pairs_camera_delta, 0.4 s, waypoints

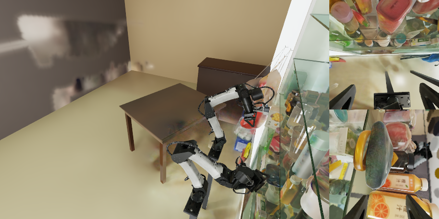R 527 369 974, 95 1 32, 19 -83 -52, 54. L 592 80 1230, 42 87 26, -48 46 -75, 94. Camera 1160, 0 -84 -54

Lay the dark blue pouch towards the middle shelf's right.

R: position x=+1 y=-8 z=+2 rotation rx=-1.0 ry=-0.6 rz=-2.4 grip=-1
